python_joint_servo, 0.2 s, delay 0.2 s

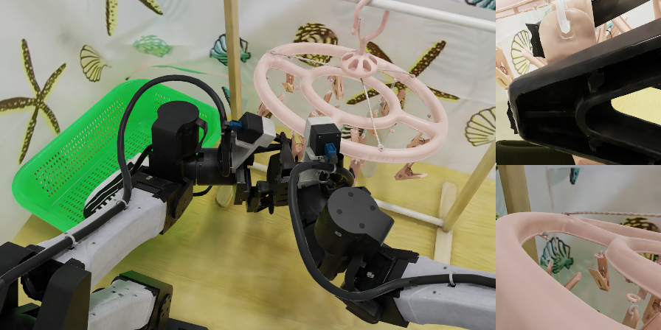R joints 70 67 31 44 48 -5, 232 43 292, 92 38 10, 38 -93 -2, 41. L joints -7 54 24 19 65 17, 231 50 229, 32 -94 -8, -95 -31 -11, 79. Camera -222 12 780, 62 14 -77, 24 -97 1
right.servo_j([1.216, 1.162, 0.541, 0.760, 0.835, -0.088])
right.gripper.move(0.041)
left.servo_j([-0.114, 0.935, 0.411, 0.324, 1.135, 0.290])
left.gripper.move(0.079)

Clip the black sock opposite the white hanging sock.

right.servo_j([1.338, 1.049, 0.468, 0.744, 0.950, -0.114])
left.servo_j([-0.107, 0.921, 0.412, 0.308, 1.131, 0.293])
left.gripper.move(0.092)
